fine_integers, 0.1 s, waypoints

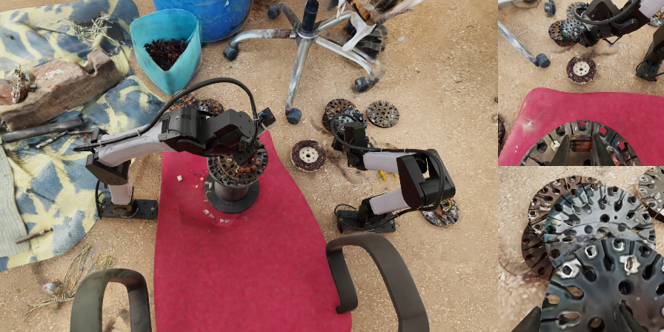R 323 -368 54, 75 -8 -66, -15 -99 -5, 60. L 101 -28 363, 42 -60 -69, -85 -52 -7, 18. Camera -294 -22 1043, 43 2 -90, 5 -100 0
32254,-36761,5353,28390,-2545,12867,6035,10078,-2764,36254,22601,-13165,10208,1804

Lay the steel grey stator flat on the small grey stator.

34402,-36632,9153,27596,-2797,14443,2113,10090,-2794,36247,22591,-13133,10209,0
